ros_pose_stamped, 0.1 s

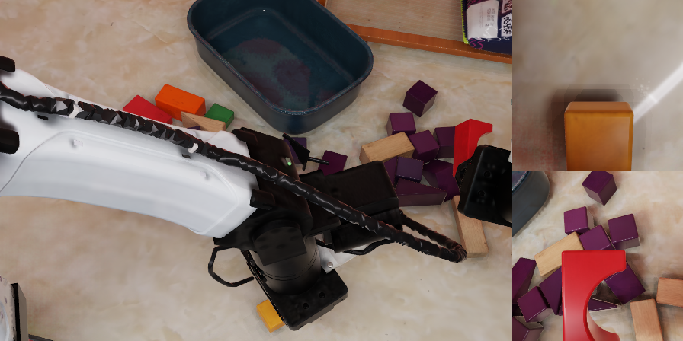R 284 -125 120, 62 30 -73, 14 -95 -28, 28. L 152 28 31, 13 -14 -98, -72 -70 0, 29. Camera -128 10 699, 53 13 -84, 24 -97 0
right_pose: {position: {x: 0.2841, y: -0.1250, z: 0.1195}, orientation: {x: -0.929, y: -0.019, z: -0.335, w: 0.155}}
right_gripper: {position: 0.0284}
left_pose: {position: {x: 0.1525, y: 0.0280, z: 0.0309}, orientation: {x: 0.917, y: -0.387, z: 0.088, w: 0.039}}
left_gripper: {position: 0.0294}

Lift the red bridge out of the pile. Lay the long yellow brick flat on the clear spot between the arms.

right_pose: {position: {x: 0.2925, y: -0.1251, z: 0.1410}, orientation: {x: -0.913, y: -0.005, z: -0.371, w: 0.169}}
right_gripper: {position: 0.0167}
left_pose: {position: {x: 0.1538, y: 0.0275, z: 0.0308}, orientation: {x: 0.918, y: -0.383, z: 0.093, w: 0.035}}
left_gripper: {position: 0.0177}
